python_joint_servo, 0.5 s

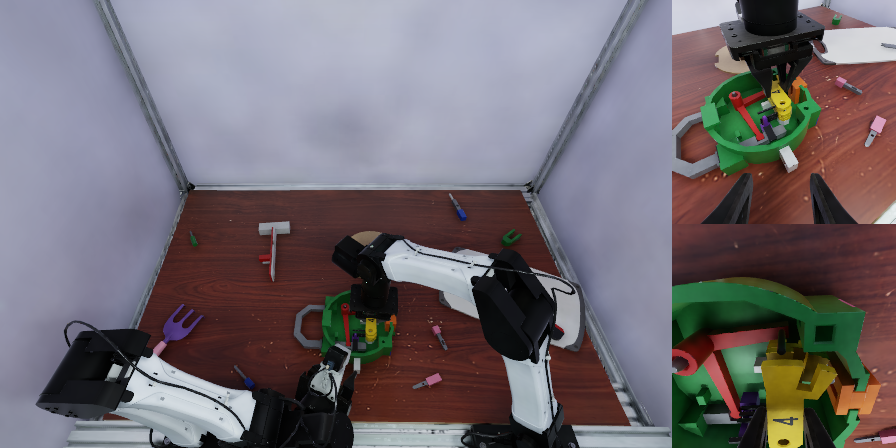R joints 48 116 88 -62 0 53, 253 -16 61, 0 1 -100, -8 -100 -1, 23. L joints -96 67 21 -4 -56 -45, 113 51 107, 78 -45 -44, -50 -87 0, 43. Camera -155 47 862, 66 2 -75, 1 -100 -2
right.servo_j([0.834, 2.025, 1.539, -1.084, 0.003, 0.924])
right.gripper.move(0.023)
left.servo_j([-1.672, 1.177, 0.366, -0.071, -0.973, -0.782])
left.gripper.move(0.043)

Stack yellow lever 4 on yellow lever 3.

right.servo_j([0.834, 2.030, 1.526, -1.071, 0.004, 0.924])
right.gripper.move(0.000)
